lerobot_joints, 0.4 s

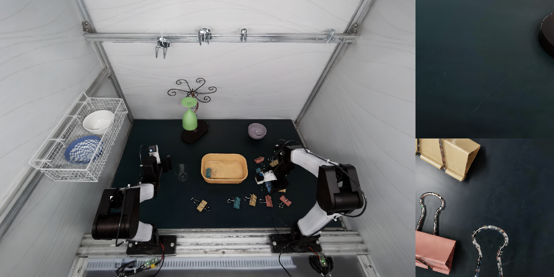R joints 4 96 60 -62 -16 -96, 242 -243 56, -17 27 -95, 98 17 -12, 52. L joints 1 83 23 35 -2 -5, 382 319 102, 91 5 -42, 8 -99 7, 88. Camera -133 78 880, 64 -1 -77, -1 -100 1
{"right_j1.pos": 3.6, "right_j2.pos": 96.4, "right_j3.pos": 59.7, "right_j4.pos": -62.0, "right_j5.pos": -16.3, "right_j6.pos": -96.0, "right_grip.pos": 60, "left_j1.pos": 1.0, "left_j2.pos": 82.9, "left_j3.pos": 23.0, "left_j4.pos": 34.8, "left_j5.pos": -1.9, "left_j6.pos": -5.1, "left_grip.pos": 100}

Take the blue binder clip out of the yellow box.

{"right_j1.pos": 3.1, "right_j2.pos": 99.6, "right_j3.pos": 54.6, "right_j4.pos": -47.9, "right_j5.pos": -17.6, "right_j6.pos": -98.6, "right_grip.pos": 74, "left_j1.pos": 1.0, "left_j2.pos": 82.9, "left_j3.pos": 23.0, "left_j4.pos": 34.8, "left_j5.pos": -1.9, "left_j6.pos": -5.1, "left_grip.pos": 100}
